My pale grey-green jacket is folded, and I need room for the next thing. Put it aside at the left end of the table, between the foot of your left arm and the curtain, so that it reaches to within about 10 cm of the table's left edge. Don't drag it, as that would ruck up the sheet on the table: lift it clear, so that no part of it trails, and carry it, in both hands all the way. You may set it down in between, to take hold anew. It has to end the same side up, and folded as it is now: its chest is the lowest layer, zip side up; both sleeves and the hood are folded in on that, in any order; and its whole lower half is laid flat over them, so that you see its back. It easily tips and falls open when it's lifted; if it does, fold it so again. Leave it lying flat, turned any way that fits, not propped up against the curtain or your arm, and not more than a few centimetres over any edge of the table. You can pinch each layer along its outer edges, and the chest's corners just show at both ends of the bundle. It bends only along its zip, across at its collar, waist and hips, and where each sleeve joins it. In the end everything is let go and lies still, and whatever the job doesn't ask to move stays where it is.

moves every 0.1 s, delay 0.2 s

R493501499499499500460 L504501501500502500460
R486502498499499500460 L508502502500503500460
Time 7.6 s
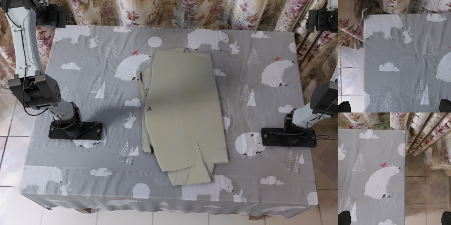C565 R621711426503588548600499496092 L397711433501588547600501496092

R474505495498497499460 L514505503500506501460
R466507492497497499474 L521506505501509501474
R476502492499499499487 L516503504501507501486
R477501489500501498500 L516502503502507502500
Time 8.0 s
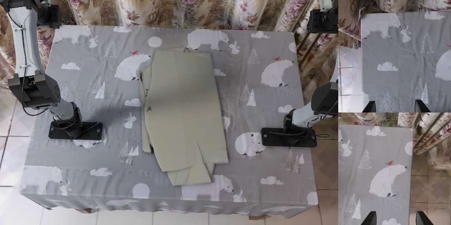C565 R612714426499589545600500503030 L401713434503589546600501491030

R473503487499501498500 L519502504502508502500
R466505485498499498500 L523503504502510502500
R467505484498500498500 L526503504503511502500
R468506483498501498500 L527505505503512503500
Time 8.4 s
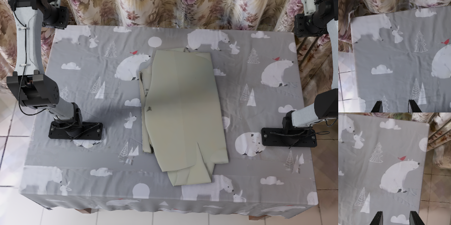C565 R599716422497591541600499509028 L408716435507589545598502481028

R468506483499501498500 L529506504502512503500
R481502488500503498500 L519502503502509502500
R482503487500503498500 L519503504502509502500
R478504485500502498500 L523505506502511502500
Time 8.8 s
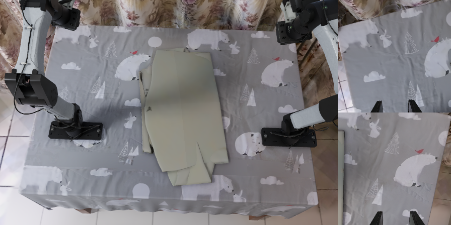C565 R588719417496593537599499514028 L416718436511589545595504470028

R470507482499500498500 L530508506502514503500
R482504488 L521507505501510503500
R483505488500503499500 L521508505501510503500
R479508485499502498500 L524508506501512503500
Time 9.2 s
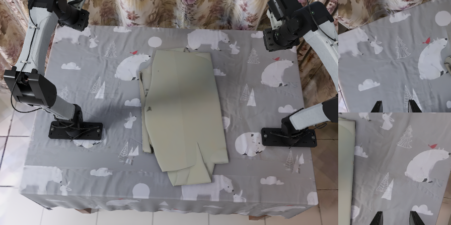C565 R578721411495593536598498518028 L424720438515588545592505460028

R471511480498500498500 L529510507501515503500
R481509488498501498500 L521508505501511503500
R482509488498502498500 L521508505501511503500
R479509484499501497500 L525508505501513503500
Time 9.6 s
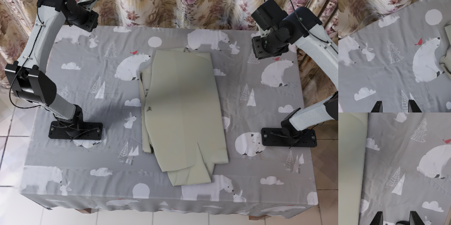C565 R569723406494594532598499522028 L430723440517589543587507451028

R471511478498499497500 L530510506501515503500
R482509486 L522508505501512502500
R483509487499502498500 L522507505502512502500
R480509483500501498500 L526507505502513502500
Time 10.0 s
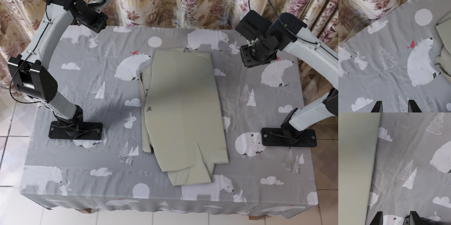C565 R560727399495596528597498526028 L438726441520589541581508442028

R473512477499499498500 L532511505501516503500
R482509485 L523509504500512502500
R483509485500501499500 L524507504501512502500
R479509482500500499500 L528504505503513501500
